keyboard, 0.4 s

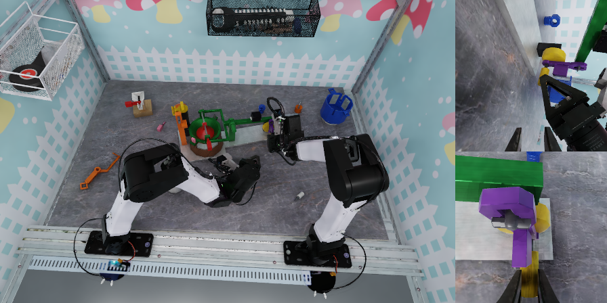R 187 804 599, -15 71 69, 98 0 22, 15. L 106 784 486, 43 33 84, 14 -94 29, 20. Camera 845, 1 83 56, 100 -1 0

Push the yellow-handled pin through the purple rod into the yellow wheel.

R> a6 f1 w2 x2 L> x1
